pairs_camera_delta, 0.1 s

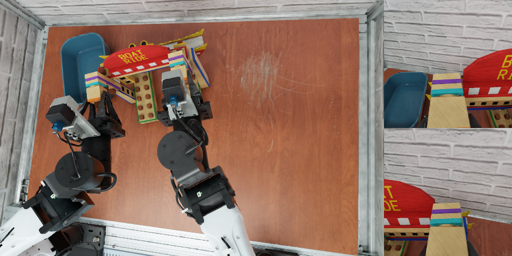R -23 -102 444, -14 -94 30, 97 -18 -13, 31. L -208 -64 472, -13 -94 31, 97 -19 -15, 31. Camera 696, -17 -10 -98

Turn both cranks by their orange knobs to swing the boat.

R: position x=+4 y=+4 z=+0 rotation rx=-0.4 ry=+0.4 rz=+0.2 grip=-31 | L: position x=+1 y=+2 z=+1 rotation rx=-0.3 ry=-0.3 rz=+0.3 grip=-31
